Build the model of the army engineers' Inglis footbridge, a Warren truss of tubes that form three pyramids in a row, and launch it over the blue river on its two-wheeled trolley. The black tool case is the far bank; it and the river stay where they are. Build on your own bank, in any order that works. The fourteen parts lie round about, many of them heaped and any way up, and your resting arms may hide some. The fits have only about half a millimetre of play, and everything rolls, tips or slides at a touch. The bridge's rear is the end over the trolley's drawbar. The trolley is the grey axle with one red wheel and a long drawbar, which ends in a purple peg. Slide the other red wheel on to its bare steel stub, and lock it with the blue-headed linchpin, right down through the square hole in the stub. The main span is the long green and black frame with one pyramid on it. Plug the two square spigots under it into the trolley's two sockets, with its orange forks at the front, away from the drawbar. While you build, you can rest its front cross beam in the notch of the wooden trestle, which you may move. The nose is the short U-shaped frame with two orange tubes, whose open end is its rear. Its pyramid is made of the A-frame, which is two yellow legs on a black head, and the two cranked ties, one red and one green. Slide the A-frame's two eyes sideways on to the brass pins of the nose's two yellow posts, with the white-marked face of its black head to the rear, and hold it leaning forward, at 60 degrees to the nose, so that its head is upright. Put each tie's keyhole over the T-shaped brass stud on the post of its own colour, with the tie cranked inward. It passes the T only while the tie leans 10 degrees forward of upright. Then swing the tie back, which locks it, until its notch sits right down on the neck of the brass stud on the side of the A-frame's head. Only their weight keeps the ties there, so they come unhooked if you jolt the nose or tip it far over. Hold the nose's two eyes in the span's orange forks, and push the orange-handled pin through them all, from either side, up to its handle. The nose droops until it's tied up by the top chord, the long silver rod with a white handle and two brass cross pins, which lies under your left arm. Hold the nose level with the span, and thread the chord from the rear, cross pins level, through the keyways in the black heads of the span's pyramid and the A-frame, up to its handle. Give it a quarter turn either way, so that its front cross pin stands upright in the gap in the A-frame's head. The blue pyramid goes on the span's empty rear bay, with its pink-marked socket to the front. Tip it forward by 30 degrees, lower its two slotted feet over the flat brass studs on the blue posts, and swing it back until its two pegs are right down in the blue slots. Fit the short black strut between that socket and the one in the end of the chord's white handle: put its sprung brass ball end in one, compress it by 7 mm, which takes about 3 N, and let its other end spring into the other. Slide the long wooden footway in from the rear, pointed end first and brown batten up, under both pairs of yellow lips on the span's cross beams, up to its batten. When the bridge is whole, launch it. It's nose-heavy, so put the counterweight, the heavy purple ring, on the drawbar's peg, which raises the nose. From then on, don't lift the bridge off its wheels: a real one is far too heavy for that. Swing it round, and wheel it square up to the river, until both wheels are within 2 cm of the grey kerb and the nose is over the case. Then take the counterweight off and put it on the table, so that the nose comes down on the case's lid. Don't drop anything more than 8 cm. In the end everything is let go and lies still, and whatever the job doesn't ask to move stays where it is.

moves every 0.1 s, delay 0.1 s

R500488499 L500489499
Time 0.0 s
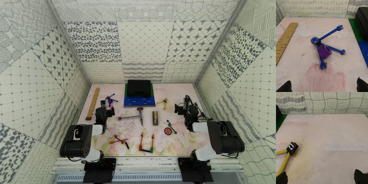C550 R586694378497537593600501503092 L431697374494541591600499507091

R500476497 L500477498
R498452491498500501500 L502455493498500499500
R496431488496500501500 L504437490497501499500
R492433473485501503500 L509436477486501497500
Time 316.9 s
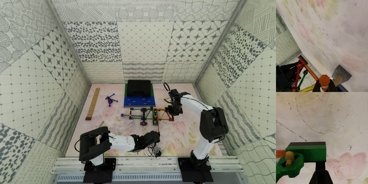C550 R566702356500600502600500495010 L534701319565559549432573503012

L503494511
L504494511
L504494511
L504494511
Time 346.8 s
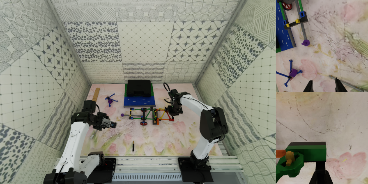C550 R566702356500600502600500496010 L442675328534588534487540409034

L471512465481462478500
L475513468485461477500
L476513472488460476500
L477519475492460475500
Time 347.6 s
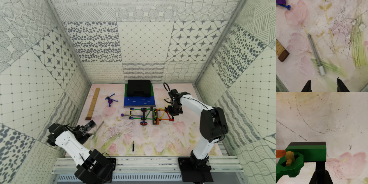C550 R566702356500600502600500496010 L414686313524583551576517437038

L464564499508470475500
L473554505509481482500
L482540509508489490500
L492522512508497496500
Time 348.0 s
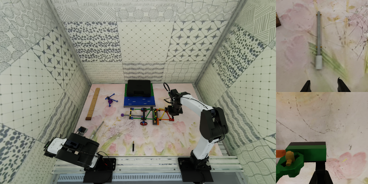C550 R566702356500600502600500496010 L404705312528576559590500457038

L501517512506500496500
L509512508504501494500
L513508505503500493500
L514504503502499492500
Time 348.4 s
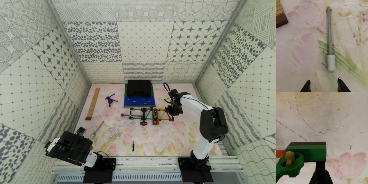C550 R566702356500600502600500496010 L400708314525575561590505457038

L516503502502499490500
L517503501501499490500
L517503501501499490500
L515503501501499491500
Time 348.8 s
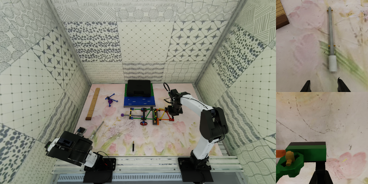C550 R566702356500600502600500496010 L401709314526574562590504457038

L511501500501499493500
L507500500500499495500
L504499500
L503500499
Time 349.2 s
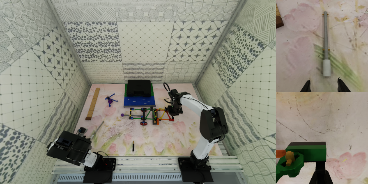C550 R566702356500600502600500496010 L404709315530572563591499458038

hold
hold
hold
hold
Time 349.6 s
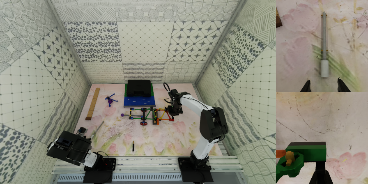C550 R566702356500600502600500496010 L404709315530572563591498458038

hold
L501508501499501501500
L502514501
L501515502498501501500
L497515503498501503500
L494513505499500504500
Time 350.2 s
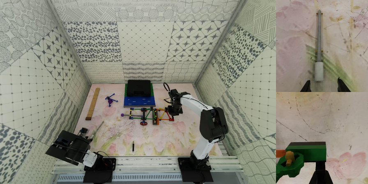C550 R566702356500600502600500496010 L407712315533571562590495457038

L494513504499500504500
L494510503499500504500
L493509503499500504500
L494510504500500504500
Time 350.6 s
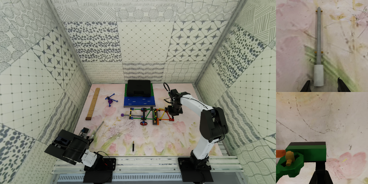C550 R566702356500600502600500496010 L407715316533572561590495457038

L495511504499500504500
L495511504500500504500
L493507503500500504500
L492505502500499504500
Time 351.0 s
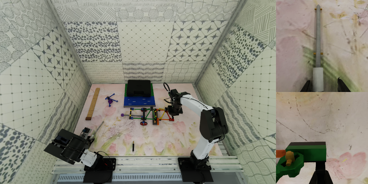C550 R566702356500600502600500496010 L408718317534572561590495457038

L493503502500500504500
L494502501500500504500
L494502501500500504500
L495502501500500503500
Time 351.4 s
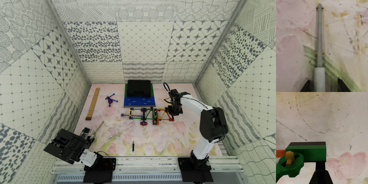C550 R566702356500600502600500496010 L408718317533572561590496457038

L495502501500500503500
L496501500
L498501500
hold
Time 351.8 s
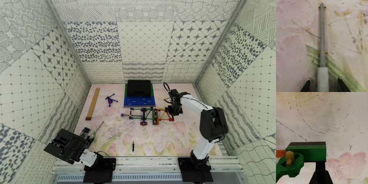C550 R566702356500600502600500496010 L407718318531572562590498457038

hold
hold
L500500499499500500462
L500501499499500500462
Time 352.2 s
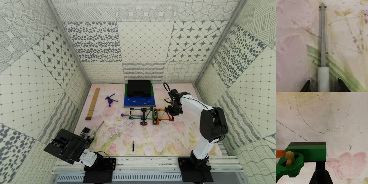C550 R566702356500600502600500496010 L406718318531573562590498457016

L500500499499500500484
L500500499499500500487
L500500499499500500487
L500500499499500500487
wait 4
L498491500500500501490
L496481502500501502490
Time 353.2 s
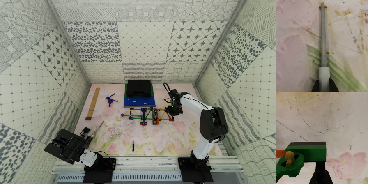C550 R566702356500600502600500496010 L407718317531573561590498457014

L511470510501508501490
L528461520502515499490
L552458531503525496490
L565458538502531494490
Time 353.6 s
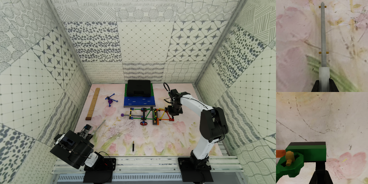C550 R566702356500600502600500496010 L413709322537575555582502442014

L569458543502533493490
L568457545502532493490
L567457546502530493490
L567458547501530492490
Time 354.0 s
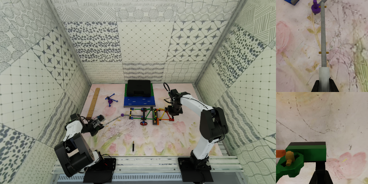C550 R566702356500600502600500496010 L436696336557574535549503413014

L568459547499529492490
L568459547499528492490
L568460544499525493490
L568463539498523493490
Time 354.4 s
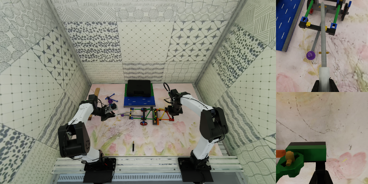C550 R566702356500600502600500496010 L458685353566574513516503401014

L555473526497517493490
L541483515496512494490
L526493503495507494490
L519496501497505494490
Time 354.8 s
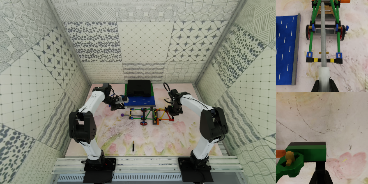C550 R566702356500600502600500496010 L472679360568574500499501400014

L514496501498503494490
L511495503499502494490
L508494505500501494490
L507495506501501493490
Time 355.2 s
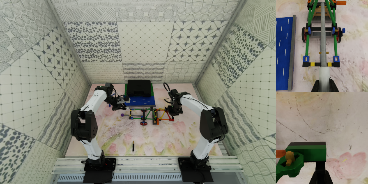C550 R566702356500600502600500496010 L474679359568574497497499400014

L507495506501501493490
L507495506501501494490
L506495505501500494490
L505495504501500495490
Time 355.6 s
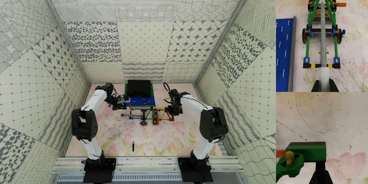C550 R566702356500600502600500496010 L475679359570572497497498400014

L503496503501500497490
L501498503
L500500502
hold
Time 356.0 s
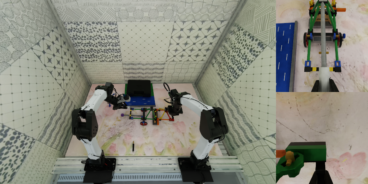C550 R566702356500600502600500496010 L476678360572570497497499400014

hold
hold
hold
hold
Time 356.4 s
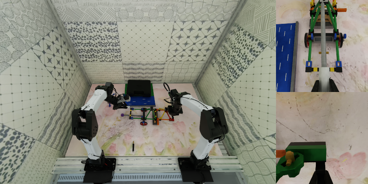C550 R566702356500600502600500496010 L476678360572570497497500400014

L501504499500501501490
L504506499500502502490
L503506499
L505506499
L506505499
L508504499
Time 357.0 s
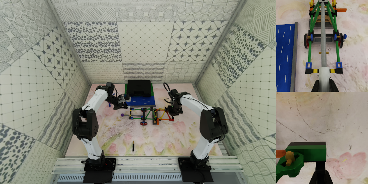C550 R566702356500600502600500496010 L477678360572569497495500400014

L507504498
L503504498
L500505499498499503490
L499505498498499503490
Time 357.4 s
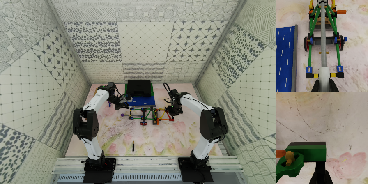C550 R566702356500600502600500496010 L479678360572569496494501400014

L499505498498500503490
L499505498498500503490
L499504498
L498503499
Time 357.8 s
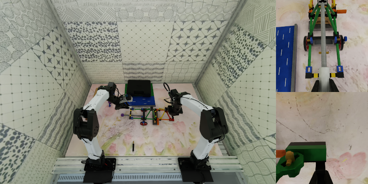C550 R566702356500600502600500496010 L479679360571570496494500400014

L499501499
hold
hold
hold
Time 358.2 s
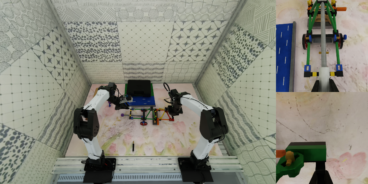C550 R566702356500600502600500496010 L479680360570571495495499400014

hold
L500498501
hold
hold
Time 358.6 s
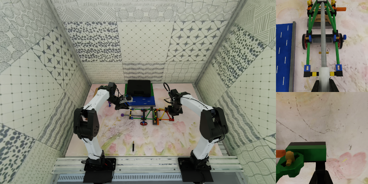C550 R566702356500600502600500496010 L479679360570571495494499400014

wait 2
L503499500
L506499500
L506499500
L505499501
L502499503
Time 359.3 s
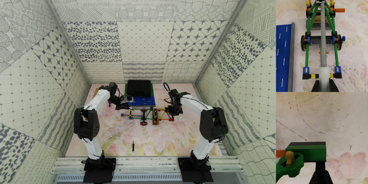C550 R566702356500600502600500496010 L480679359570571494494498400014

L501499503
L501499503
L501499503
L501500503
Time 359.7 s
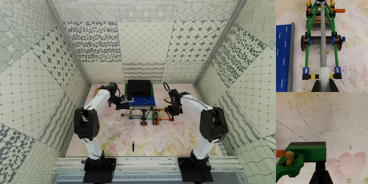C550 R566702356500600502600500496010 L481679359570571494494498400014

L501500502
hold
hold
hold
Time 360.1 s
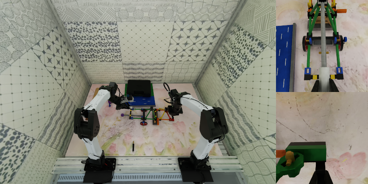C550 R566702356500600502600500496010 L481679360570571495494499400014

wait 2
L502499498500500498490
L505498497500500497490
L505498497500500497490
L506498496499500497490
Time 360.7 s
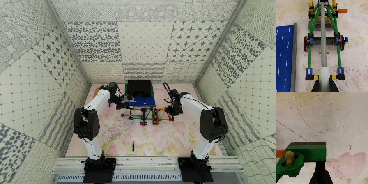C550 R566702356500600502600500496010 L481679361570571496494500400014

L506497495499500497490
L508496495
L510496495
L510496495
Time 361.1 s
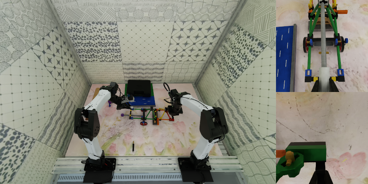C550 R566702356501600502600500496010 L482679360570571496495499400014

L512496495501500498490
L513497496
L508497497
L507496497
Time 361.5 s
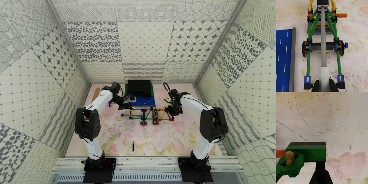C550 R566702356500600502600500496010 L486680360571570495494499400014

L506496497501499500490
L506496497
L506497497
L506497498
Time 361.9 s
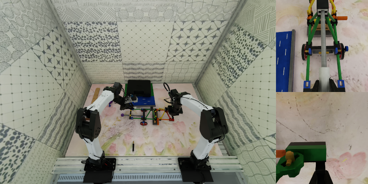C550 R566702356500600502600500496010 L489679360571570495494499400014

L505497498
L506497498
L506498498
L506498498
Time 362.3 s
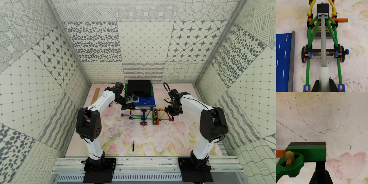C550 R566702356500600502600500496010 L491679360571570495494499400014

L506498499
L506499499
L506499499
L507498500
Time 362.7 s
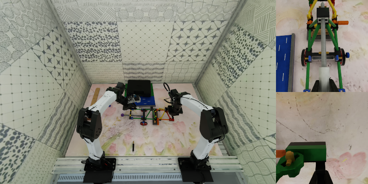C550 R566702356500600502600500496010 L494679359571570495494499400014

L507497501
L507497501
L508496502
L509495503
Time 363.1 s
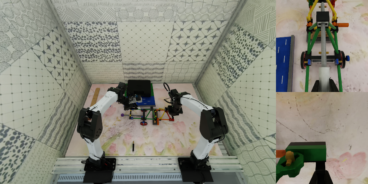C550 R566702356500600502600500496010 L496679359571570495495498400014

L509494504503500500490
L507494504
L508495504
L510495504
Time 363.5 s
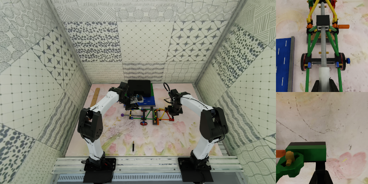C550 R566702356500600502600500496010 L498679359570571496495499400014

L510495504
L511495504
L512495504502500498490
L512495504502500498490
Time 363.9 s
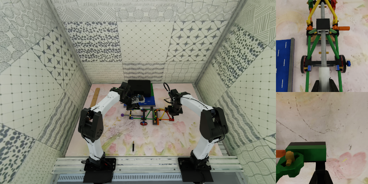C550 R566702356500600502600500496010 L500679359570572496495499400014

L512495504502500497490
L512495504502500497490
L511495504502500497490
L511497503501501498490
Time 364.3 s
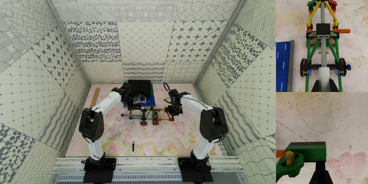C550 R566702356500600502600500496010 L503679359570571496495499400014

L511499501
L510500500500501498490
L508501499
L506501500
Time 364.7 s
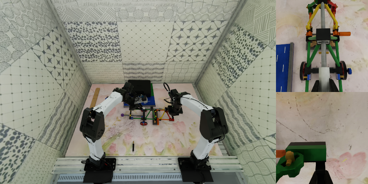C550 R566702356500600502600500496010 L505679358570571496495499400014

L504501500
L504501500
L503501500
L503501500
L503501500
L503501500
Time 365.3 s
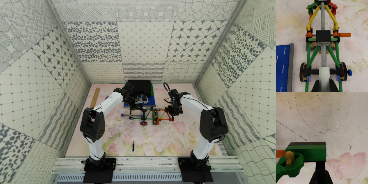C550 R566702356500600502600500496010 L505679359570571496495499400014

L502501500
hold
hold
hold
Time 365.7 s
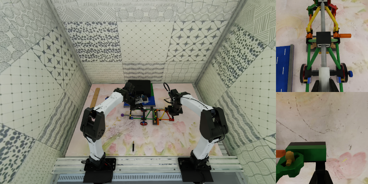C550 R566702356500600502600500496010 L506679359571570496494499400014

hold
L501500499
L502499500
L504499499
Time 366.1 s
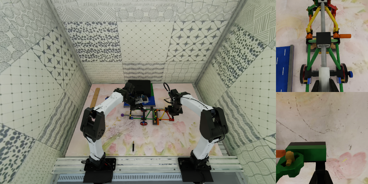C550 R566702356500600502600500496010 L506679359571570496494500400014

L507499499
L509499499
L510498500
L510498500
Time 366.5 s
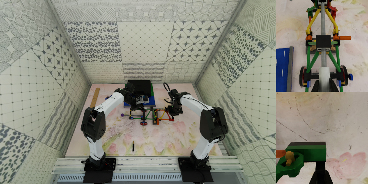C550 R566702356500600502600500496010 L508679358572570495494499400014

L510498500
L510498500
L510498500
L511498500
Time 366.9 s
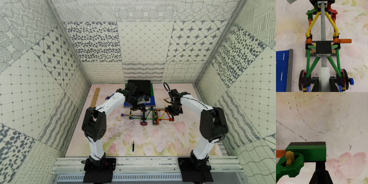C550 R566702356500600502600500496010 L510679358572569495495499400014

L513498500
L515498499
L500500500500500500490
L500500500
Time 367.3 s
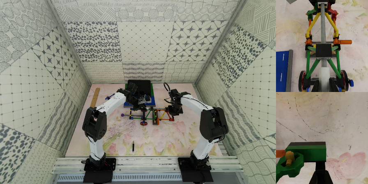C550 R566702356500600502600500495010 L512679358571570496495499400014

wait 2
L499500498499500501490
L500500498
L503499499
L506498499500500501490
L506498500
L508498499
L511498499
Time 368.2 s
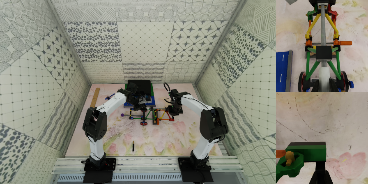C550 R566702356500600502600500495010 L512679358571570495495498400014

L511498499
L510498499
L508498500
L506498500
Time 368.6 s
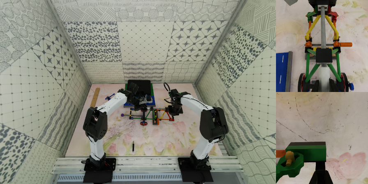C550 R566702356500600502600500495010 L513679358571570495495498400014

L506498500
L506498499
L505499499
hold
